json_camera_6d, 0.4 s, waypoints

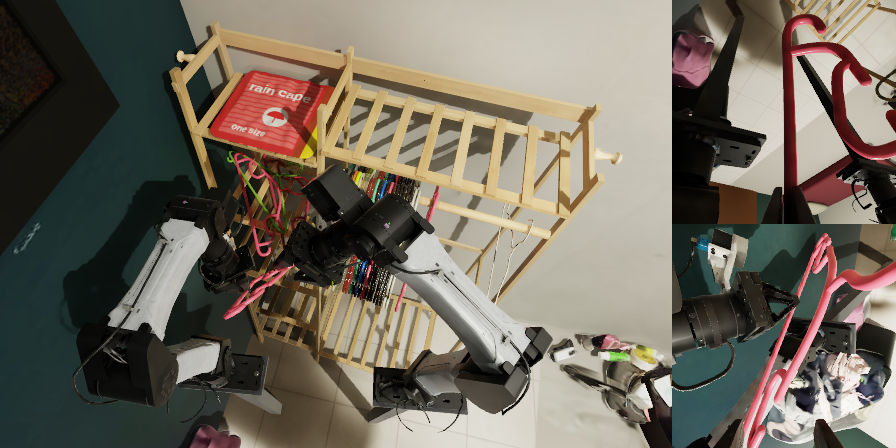R -81 78 635, -67 39 64, 72 57 40, 43. L -196 139 789, 22 64 73, 90 -42 10, 8. Camera 921, 1 -51 -86
{"right": {"position": [-0.081, 0.078, 0.635], "rotation": [0.206, -0.723, 0.659, 0.716, 0.570, 0.402], "gripper": 0.043}, "left": {"position": [-0.196, 0.139, 0.789], "rotation": [-0.373, -0.639, 0.672, 0.900, -0.424, 0.096], "gripper": 0.008}}

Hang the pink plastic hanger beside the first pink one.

{"right": {"position": [-0.081, 0.078, 0.635], "rotation": [0.206, -0.723, 0.659, 0.716, 0.570, 0.402], "gripper": 0.044}, "left": {"position": [-0.198, 0.147, 0.788], "rotation": [-0.382, -0.608, 0.696, 0.899, -0.418, 0.128], "gripper": 0.000}}
